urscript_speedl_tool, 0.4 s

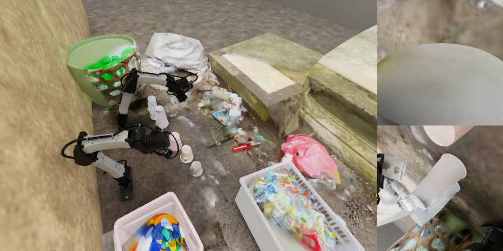R -170 766 553, 9 65 75, -61 64 -47, 93. L -53 902 1034, 22 85 49, 53 32 -79, 66. Camera 1034, 0 77 64, 100 0 0

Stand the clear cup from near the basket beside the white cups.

speedl(in_tool([0.000, 0.000, 0.000, 0.00, 0.00, 0.00]), a=5) # right
rq_move(1) # right
speedl(in_tool([-0.019, 0.173, -0.160, -0.06, 0.75, 0.00]), a=5) # left
rq_move(81) # left
